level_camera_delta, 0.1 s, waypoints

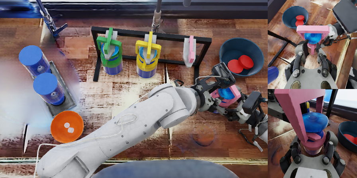R 300 817 313, -75 10 66, 66 -1 75, 83. L 268 759 294, 74 57 35, 43 0 -90, 23. Camera 893, 0 92 38, 100 0 0

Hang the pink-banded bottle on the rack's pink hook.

R498501499500499501492 L497509497507500487477
